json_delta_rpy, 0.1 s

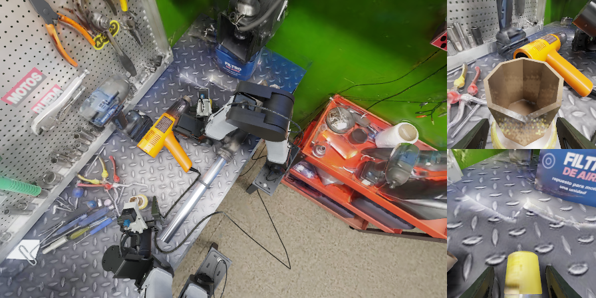R 341 -277 22, 47 -75 -47, -84 -54 2, 56. L 295 127 81, 64 -70 -30, -74 -68 1, 72. Camera 66 19 804, 15 -23 -96, -83 -56 0

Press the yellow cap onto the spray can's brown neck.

{"right": {"position": {"x": 1.1, "y": -0.4, "z": 4.9}, "rotation": {"roll": 1.6, "pitch": 0.5, "yaw": -0.1}, "grip": 0.61}, "left": {"position": {"x": -2.9, "y": 2.2, "z": 0.5}, "rotation": {"roll": 0.0, "pitch": 0.2, "yaw": -0.1}, "grip": 0.79}}
